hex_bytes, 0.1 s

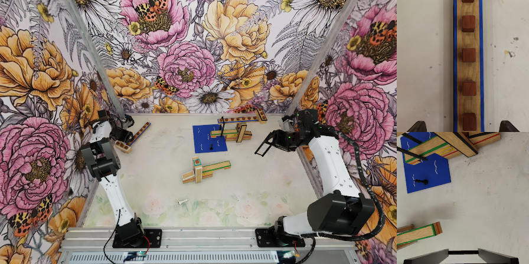R 333 629 462, -38 81 45, 89 45 -6, 47. L -407 811 636, 24 87 43, 89 -2 -46, 57. Camera 866, 1 77 64, 100 -1 0

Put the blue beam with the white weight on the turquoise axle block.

800800800800800800FBD80380981A8008008005F4
